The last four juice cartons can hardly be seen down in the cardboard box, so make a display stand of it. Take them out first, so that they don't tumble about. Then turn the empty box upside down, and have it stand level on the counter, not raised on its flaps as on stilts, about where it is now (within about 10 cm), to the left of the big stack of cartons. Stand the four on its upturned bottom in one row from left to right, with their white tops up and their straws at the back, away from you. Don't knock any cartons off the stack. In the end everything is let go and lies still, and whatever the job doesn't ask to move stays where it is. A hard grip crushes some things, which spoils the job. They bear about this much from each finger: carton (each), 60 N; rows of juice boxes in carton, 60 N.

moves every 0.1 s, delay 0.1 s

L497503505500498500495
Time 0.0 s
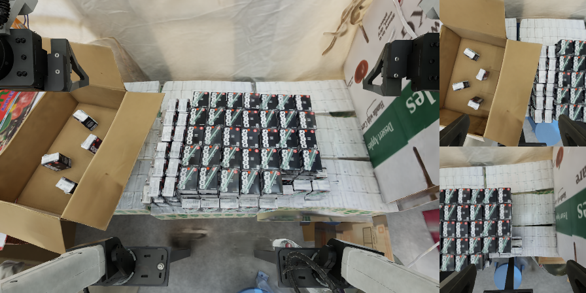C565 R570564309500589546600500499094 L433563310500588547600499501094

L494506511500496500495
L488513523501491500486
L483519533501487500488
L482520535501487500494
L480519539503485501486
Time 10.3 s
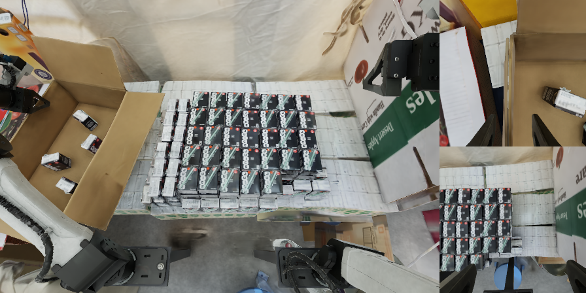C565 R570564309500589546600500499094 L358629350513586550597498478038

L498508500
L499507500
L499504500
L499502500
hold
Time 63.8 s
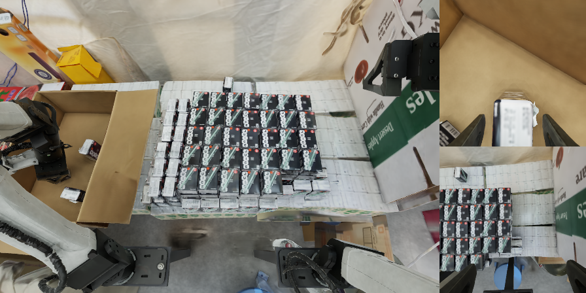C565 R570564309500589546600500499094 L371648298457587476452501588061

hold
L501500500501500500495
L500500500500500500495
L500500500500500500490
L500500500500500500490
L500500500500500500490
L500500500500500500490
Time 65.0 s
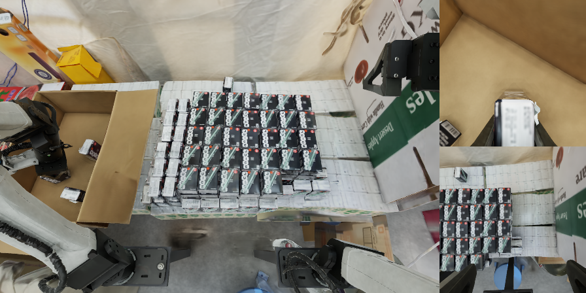C565 R570564309500589546600500499094 L371648298457587476452501588033

L500500500500500500495
L500500500500500500495
L500500500500500500495
L500500500500500500505
L500492500
L500484500
L500464500
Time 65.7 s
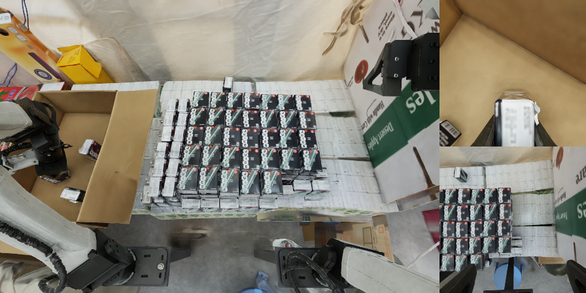C565 R570564309500589546600500499094 L371648299458587476452501588033

L500445499
L500425499501504501500
L500414498501507502500
L502411495499512501500
L504415492497515500500
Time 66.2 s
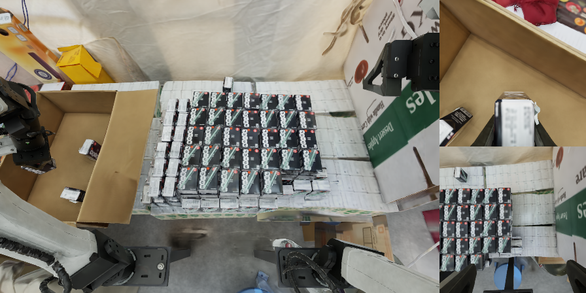C565 R570564309500589546600500499094 L370626301455587481456496590033

L514422496496519499500
L522426500496523499500
L532444508497523499500
L539461516498523499500
L541475519499521500500
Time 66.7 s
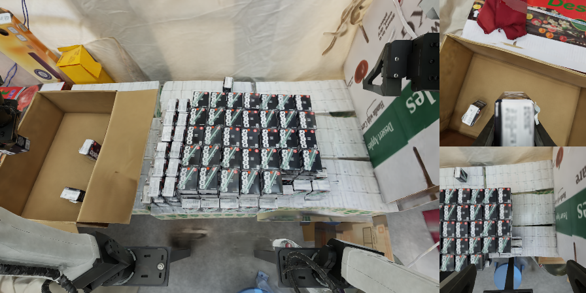C565 R570564309500589546600500499094 L376604306451587492479498598033

L540483520500519500500
L537485521502517501500
L537487521503516502500
L527488513503511502500
L527490513503511502500
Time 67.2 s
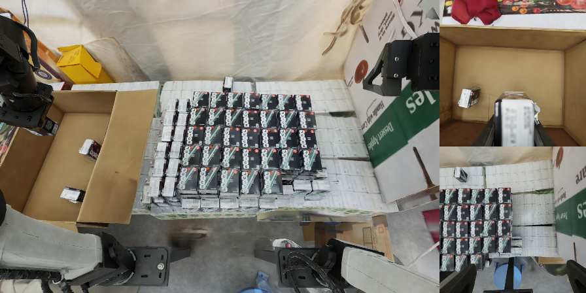C565 R570564309500589546600500499094 L392603317452588502503499600033

L529491514503511502500
L533492519504513502500
L527492515504511502500
L526493516504511502500
L527493519505512502500
